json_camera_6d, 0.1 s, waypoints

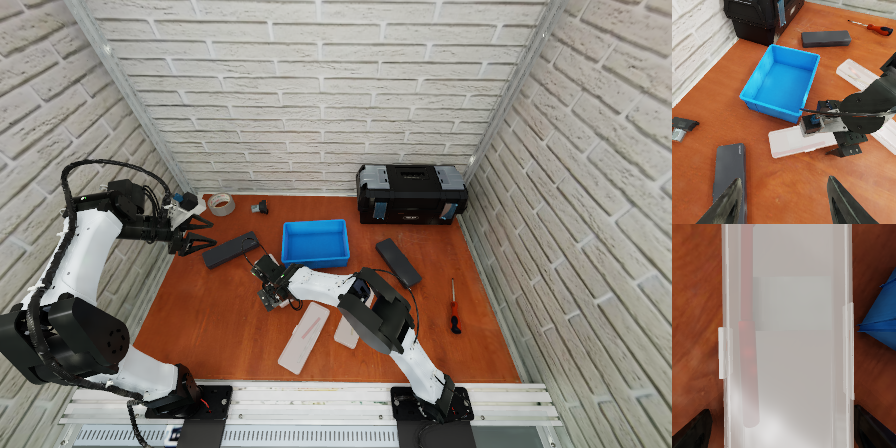R -180 218 828, -27 29 92, 80 -47 38, 92. L -331 25 658, 72 12 69, 42 71 -56, 60. Camera 800, 1 -63 -78
{"right": {"position": [-0.180, 0.218, 0.828], "rotation": [-0.543, -0.833, 0.108, 0.796, -0.469, 0.383], "gripper": 0.092}, "left": {"position": [-0.331, 0.025, 0.658], "rotation": [0.552, -0.697, -0.458, 0.425, 0.708, -0.565], "gripper": 0.060}}

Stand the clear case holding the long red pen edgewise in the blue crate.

{"right": {"position": [-0.180, 0.218, 0.828], "rotation": [-0.543, -0.833, 0.108, 0.796, -0.469, 0.383], "gripper": 0.033}, "left": {"position": [-0.331, 0.025, 0.658], "rotation": [0.551, -0.699, -0.457, 0.428, 0.706, -0.564], "gripper": 0.060}}
